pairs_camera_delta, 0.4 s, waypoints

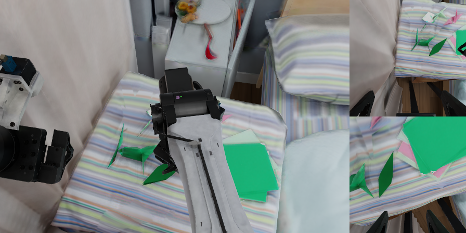R 26 103 613, 6 44 90, 82 50 -30, 55. L -206 48 450, 8 10 99, 98 15 -10, 95. Camera 701, 0 -55 -83

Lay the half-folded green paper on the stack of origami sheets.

R: position x=-51 y=+10 z=+101 rotation rx=-7.6 ry=+7.1 rz=+19.4 grip=-1
